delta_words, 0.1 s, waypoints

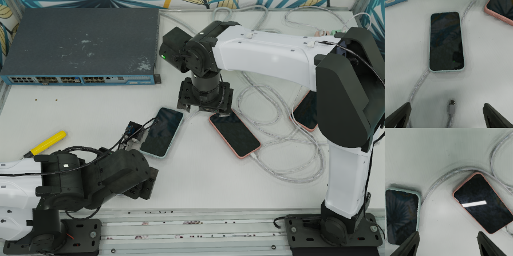R 28 619 419, 3 99 15, 99 0 -17, 74. L -131 643 280, 24 76 60, 92 1 -39, 89. Camera 714, 0 86 51, 100 1 0

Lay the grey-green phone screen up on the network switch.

R right 24 up 8 away 6 tipaway 7 ccw 6 tipleft 1 close 24 L right 11 up 5 away 14 tipnear 1 ccw 1 open 4
